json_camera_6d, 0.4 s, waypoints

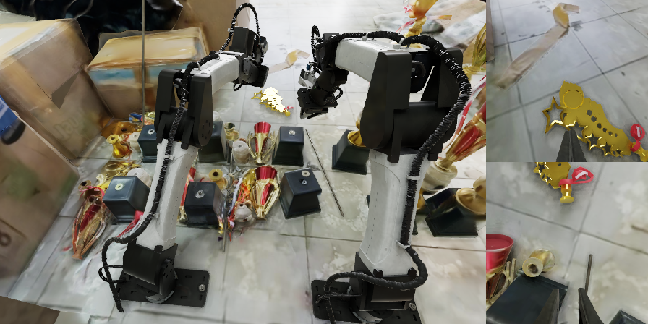R 196 -145 702, -14 39 91, 97 -11 20, 19. L 61 -299 802, 42 -17 89, 87 35 -34, 0. Camera 550, -4 -63 -78
{"right": {"position": [0.196, -0.145, 0.702], "rotation": [-0.174, -0.915, 0.365, 0.974, -0.106, 0.199], "gripper": 0.019}, "left": {"position": [0.061, -0.299, 0.802], "rotation": [0.253, -0.920, -0.299, 0.871, 0.351, -0.343], "gripper": 0.000}}

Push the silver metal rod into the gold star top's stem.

{"right": {"position": [0.196, -0.136, 0.700], "rotation": [-0.165, -0.906, 0.391, 0.976, -0.093, 0.196], "gripper": 0.019}, "left": {"position": [0.086, -0.298, 0.834], "rotation": [0.257, -0.893, -0.368, 0.843, 0.394, -0.367], "gripper": 0.000}}
